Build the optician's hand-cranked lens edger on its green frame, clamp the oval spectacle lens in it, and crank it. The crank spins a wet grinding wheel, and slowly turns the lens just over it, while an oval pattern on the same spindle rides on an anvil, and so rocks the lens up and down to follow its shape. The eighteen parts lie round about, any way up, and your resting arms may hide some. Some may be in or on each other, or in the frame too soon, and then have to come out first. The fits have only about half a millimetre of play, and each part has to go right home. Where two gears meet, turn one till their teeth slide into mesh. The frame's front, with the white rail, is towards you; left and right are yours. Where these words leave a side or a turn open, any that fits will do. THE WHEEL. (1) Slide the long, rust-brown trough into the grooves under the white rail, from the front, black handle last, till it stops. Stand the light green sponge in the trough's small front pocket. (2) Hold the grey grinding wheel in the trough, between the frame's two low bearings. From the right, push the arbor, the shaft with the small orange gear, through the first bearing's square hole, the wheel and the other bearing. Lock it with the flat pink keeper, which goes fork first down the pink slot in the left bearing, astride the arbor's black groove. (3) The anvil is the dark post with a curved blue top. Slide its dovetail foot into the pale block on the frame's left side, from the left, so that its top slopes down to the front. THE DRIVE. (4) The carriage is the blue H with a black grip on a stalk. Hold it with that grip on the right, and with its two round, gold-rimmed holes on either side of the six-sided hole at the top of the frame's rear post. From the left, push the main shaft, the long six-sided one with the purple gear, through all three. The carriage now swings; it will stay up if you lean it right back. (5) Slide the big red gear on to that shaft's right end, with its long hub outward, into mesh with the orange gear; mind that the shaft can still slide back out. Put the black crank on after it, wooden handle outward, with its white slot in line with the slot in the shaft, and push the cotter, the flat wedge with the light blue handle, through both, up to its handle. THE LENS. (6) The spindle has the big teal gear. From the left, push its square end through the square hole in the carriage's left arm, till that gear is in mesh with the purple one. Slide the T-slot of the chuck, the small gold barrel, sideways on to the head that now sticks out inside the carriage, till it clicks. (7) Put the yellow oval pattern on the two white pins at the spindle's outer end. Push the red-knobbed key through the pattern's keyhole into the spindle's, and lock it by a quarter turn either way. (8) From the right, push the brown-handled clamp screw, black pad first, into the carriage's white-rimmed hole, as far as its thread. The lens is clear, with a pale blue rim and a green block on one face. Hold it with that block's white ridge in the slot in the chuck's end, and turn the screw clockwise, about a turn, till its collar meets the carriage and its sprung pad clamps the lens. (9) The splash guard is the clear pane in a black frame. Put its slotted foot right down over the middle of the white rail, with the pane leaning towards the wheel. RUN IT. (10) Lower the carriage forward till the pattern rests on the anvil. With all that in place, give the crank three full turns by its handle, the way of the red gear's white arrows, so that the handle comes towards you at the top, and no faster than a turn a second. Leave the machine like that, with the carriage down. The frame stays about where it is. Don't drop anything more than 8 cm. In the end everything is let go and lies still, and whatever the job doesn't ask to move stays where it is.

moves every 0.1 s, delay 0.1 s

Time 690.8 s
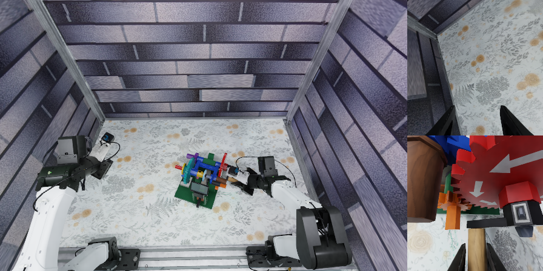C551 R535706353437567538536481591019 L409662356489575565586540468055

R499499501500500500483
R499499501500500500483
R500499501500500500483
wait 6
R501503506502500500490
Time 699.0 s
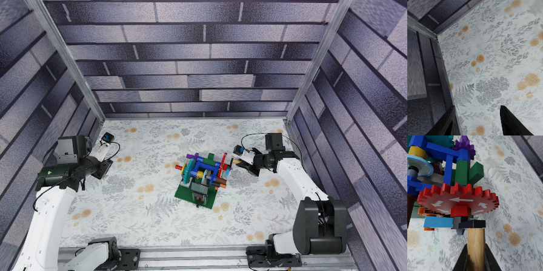C551 R539687365438568539536481591019 L409662356489575565586540468055

R497500490
R498500490
R498500490
R498500491
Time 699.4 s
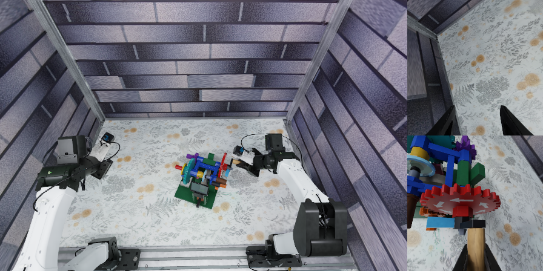C551 R539687364438568539536481591019 L409662356489575565586540468055

R498500492
R499501494
R499501496
R499501497
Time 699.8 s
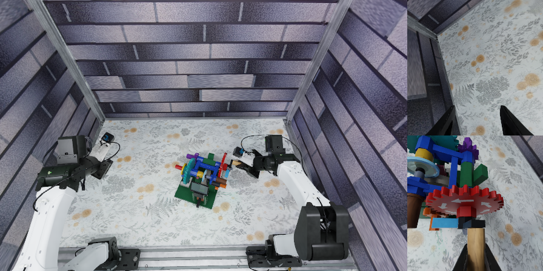C551 R539687363438568539536481591019 L409662356489575565586540468055

R499501498
R499501498
R499501498
R499501498
R499501498
R499501498
R499501498
hold
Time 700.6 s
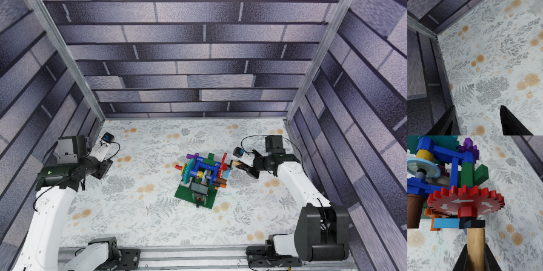C551 R539687363437568539536481591019 L409662356489575565586540468055

hold
hold
hold
R498500494
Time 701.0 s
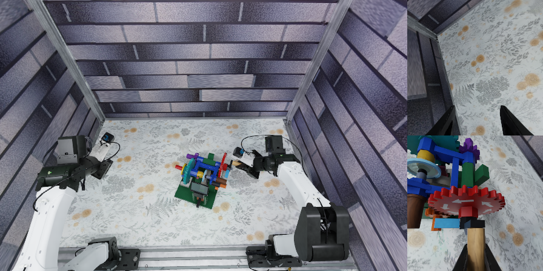C551 R539687362437568538536482591019 L409662356489575565586540468055

R497500488500502500490
R495502484
R494503483502502499490
R495505486
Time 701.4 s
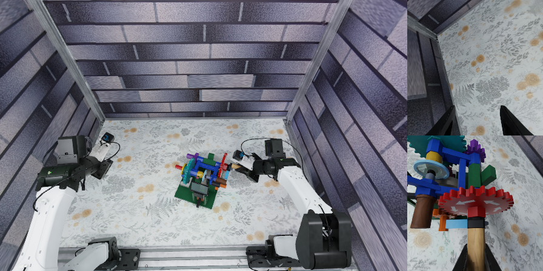C551 R537688357436567538537484591019 L409662356489575565586540468055

R495507488503501498490
R496510491503501498490
R495513490
R495518490500500500490
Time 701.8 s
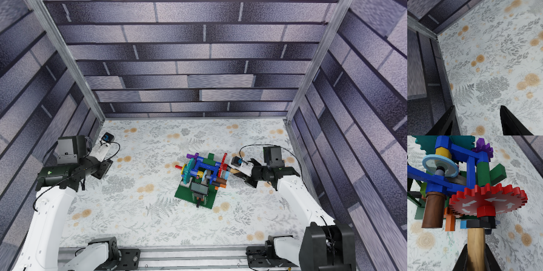C551 R536690354437565542537478590019 L409662356489575565586540468055

R495521492
R496523496500500500490
R497525499
R499526504
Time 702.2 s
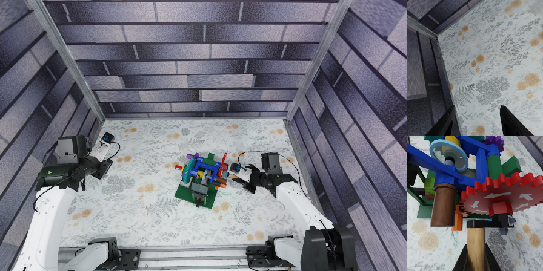C551 R535696351436565541537478591019 L409662356489575565586540468055

R501526507
R503526511
R504524515
R506522518501500497490
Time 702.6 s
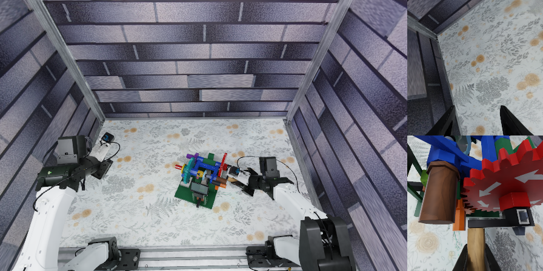C551 R534703352435565539537483591019 L409662356489575565586540468055

R508521520502500497490
R510518523502500496490
R511516525502500495490
R511512526501500495490
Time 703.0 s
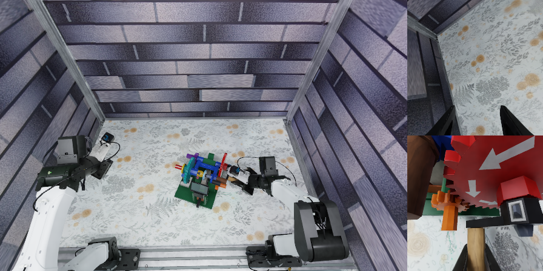C551 R536708355433565537536485592019 L409662356489575565586540468055

R512510527501500495490
R512506528501501495490
R513502530502501495490
R514497531503502494490
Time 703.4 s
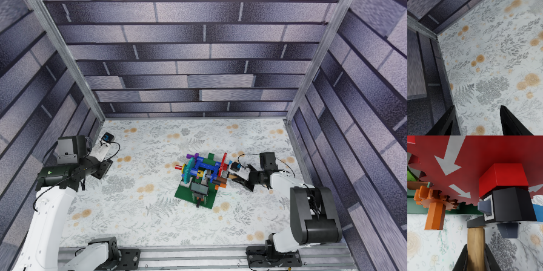C551 R537710359432566533535490593019 L409662356489575565586540468055

R516493534505502493490
R516487536507502493490
R517482539509502493490
R517475541511503493490
